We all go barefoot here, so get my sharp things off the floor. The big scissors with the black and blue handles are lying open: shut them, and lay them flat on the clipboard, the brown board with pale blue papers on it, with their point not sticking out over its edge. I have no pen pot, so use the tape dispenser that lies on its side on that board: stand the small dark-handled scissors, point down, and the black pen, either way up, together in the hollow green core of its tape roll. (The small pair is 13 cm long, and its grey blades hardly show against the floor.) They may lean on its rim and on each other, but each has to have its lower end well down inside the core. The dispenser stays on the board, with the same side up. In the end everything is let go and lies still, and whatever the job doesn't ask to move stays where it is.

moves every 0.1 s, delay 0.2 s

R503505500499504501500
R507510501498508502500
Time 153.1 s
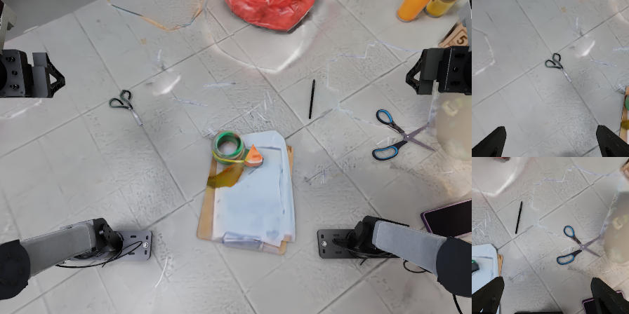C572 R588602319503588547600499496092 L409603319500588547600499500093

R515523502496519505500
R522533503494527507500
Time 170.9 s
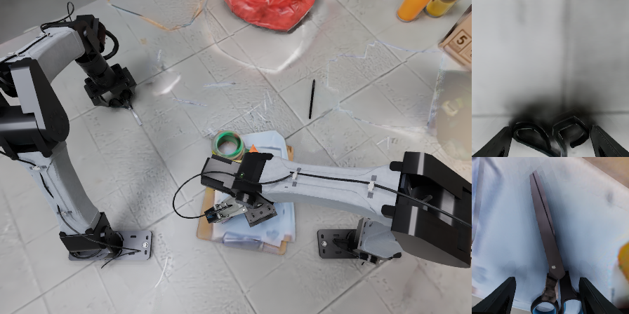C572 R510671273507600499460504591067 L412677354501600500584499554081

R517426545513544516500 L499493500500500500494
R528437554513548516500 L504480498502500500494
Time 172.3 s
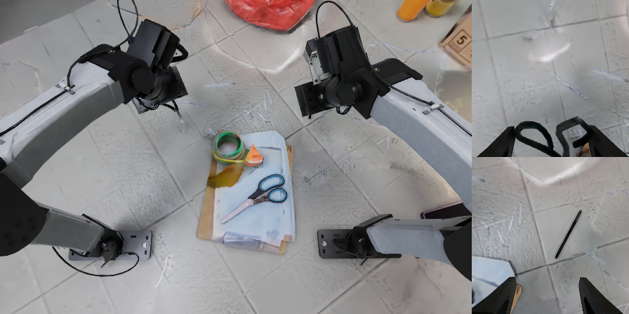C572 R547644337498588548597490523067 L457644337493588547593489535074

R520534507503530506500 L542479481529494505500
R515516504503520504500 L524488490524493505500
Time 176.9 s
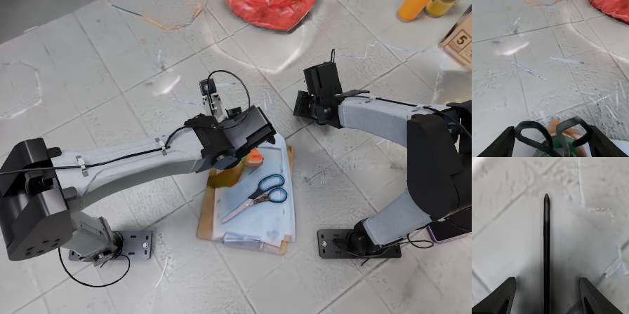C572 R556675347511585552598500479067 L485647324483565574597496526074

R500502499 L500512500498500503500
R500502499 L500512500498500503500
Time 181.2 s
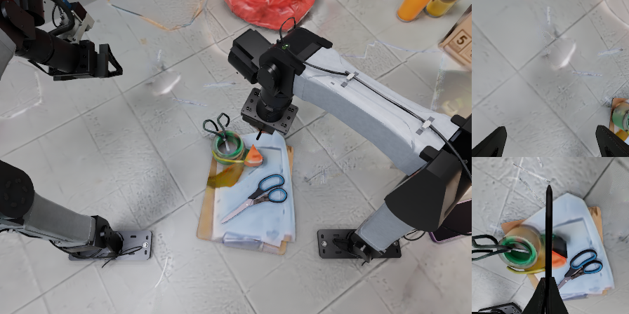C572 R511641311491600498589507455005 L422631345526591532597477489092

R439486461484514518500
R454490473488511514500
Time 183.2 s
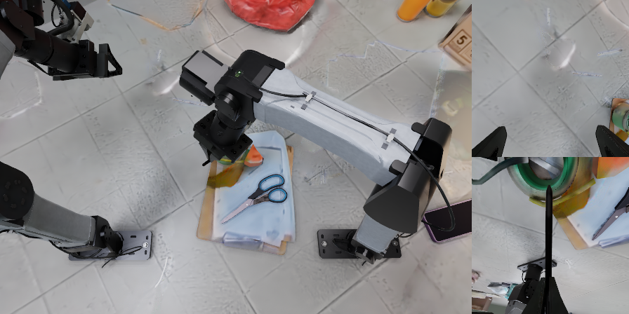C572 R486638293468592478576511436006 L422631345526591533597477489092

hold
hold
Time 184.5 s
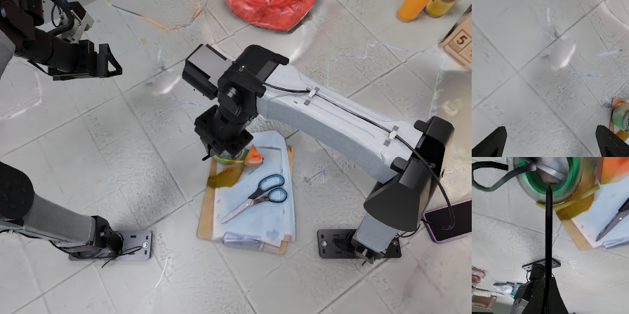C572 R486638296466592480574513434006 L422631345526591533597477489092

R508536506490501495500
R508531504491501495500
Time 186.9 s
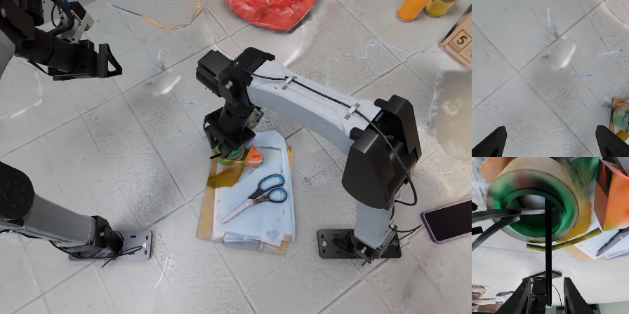C572 R489652302469590468571499430035 L422631345525591533597477489092

R503479506
R502465509502500502500
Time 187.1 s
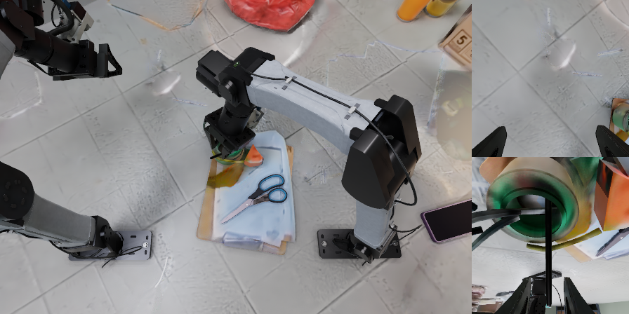C572 R489652302470590468571499430035 L422631345525591533597477489092

R500455511503500504500
R499452510504500505500
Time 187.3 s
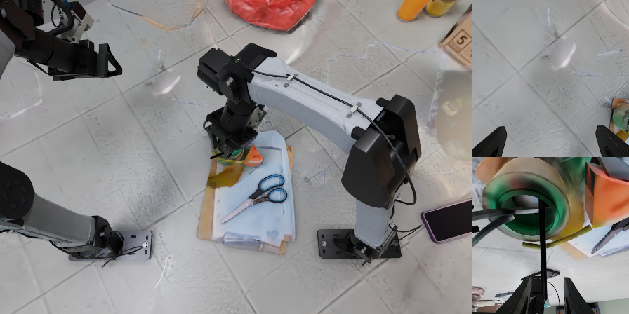C572 R490651301471590467571497430035 L422631345525591533597477489092

R499454509504500505500
R498464507504499504500
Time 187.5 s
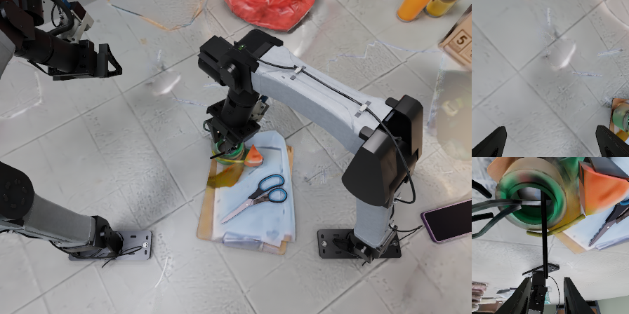C572 R491645302471590467571497429035 L422631345525591533597477489092

R498472506503499504500
R498484504502500503500
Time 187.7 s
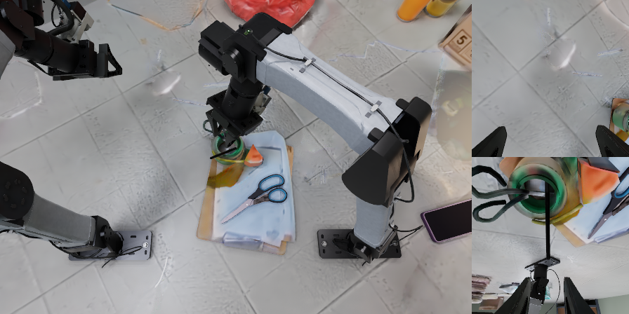C572 R491636304469590468571500429035 L422631345525591533597477489092

R498490504
R498492503
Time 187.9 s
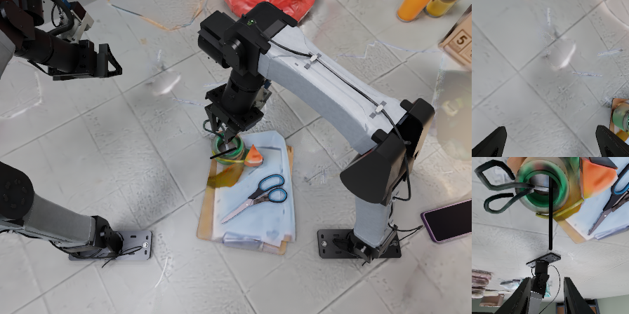C572 R491632304468589469571501430035 L422631345525591533597477489092

R498492503
R499492502
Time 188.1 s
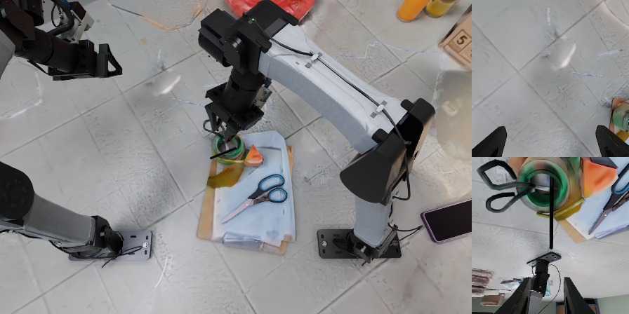C572 R491632304467589469571501430035 L422631345525591533597477489092

R499492502
R500494502
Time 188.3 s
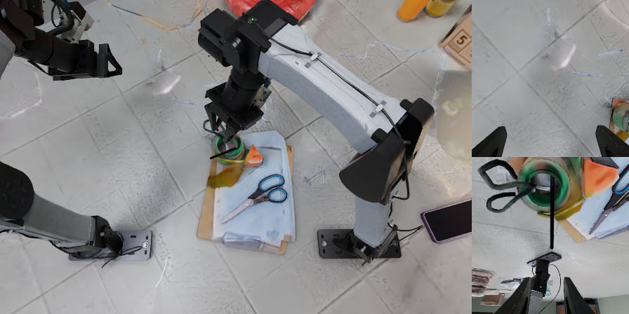C572 R491632305467589469571502430035 L422631345525591533597477489092

R500495501
R500497500
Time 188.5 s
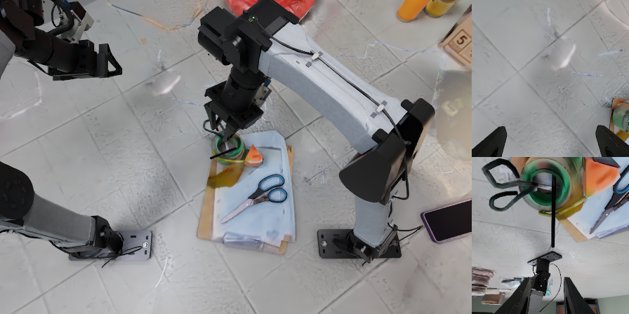C572 R491631305467589469571502430035 L422631345525591533597477489092

hold
hold
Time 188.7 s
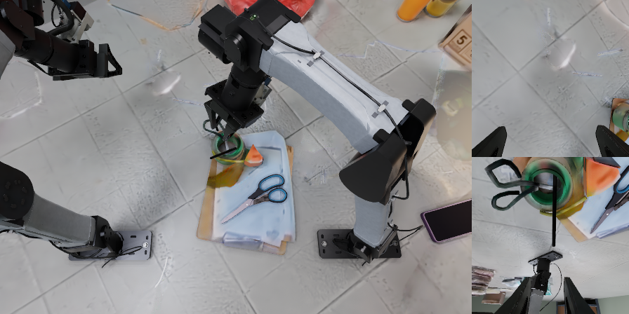C572 R491631305466589470571503430035 L422631345525591533597477489092

hold
hold
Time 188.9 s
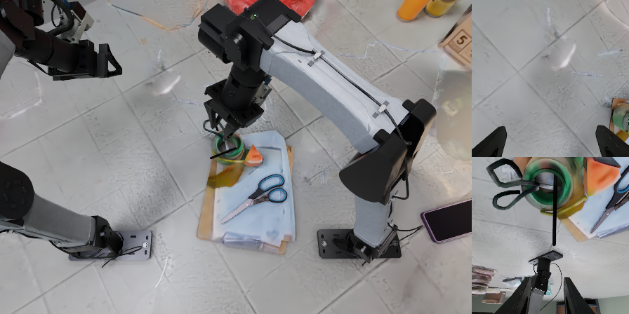C572 R491630305466589470571503430035 L422631345525591533597477489092

hold
hold
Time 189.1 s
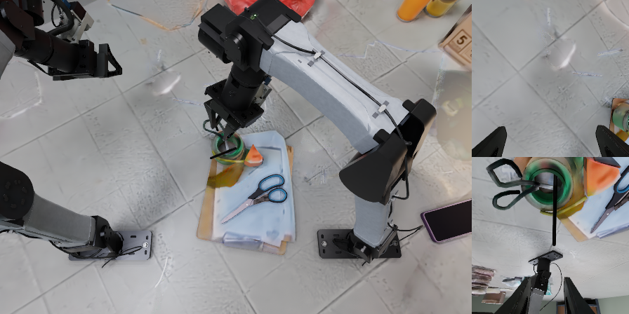C572 R491630305466589470571503430035 L422631345525591533597477489092

hold
hold
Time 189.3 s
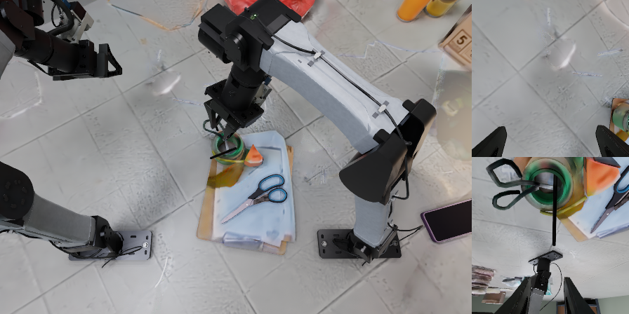C572 R491630305466589470571503430035 L422631345525591533597477489092

hold
hold
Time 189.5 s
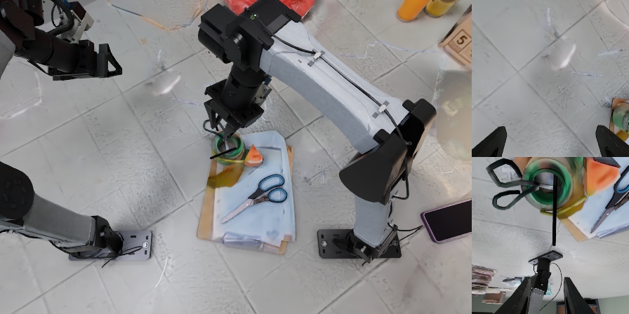C572 R491630305466589470571503430035 L422631345525591533597477489092

hold
hold
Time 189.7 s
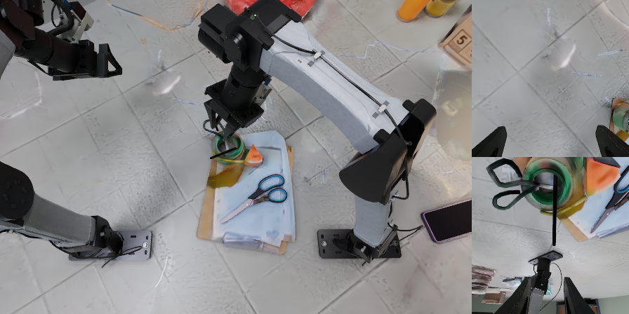C572 R491630305466589470571503430035 L422631345525591533597477489092

hold
hold
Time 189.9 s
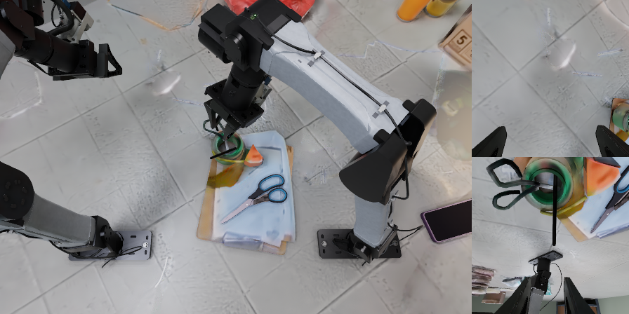C572 R491630305466589470571503430035 L422631345525591533597477489092

done
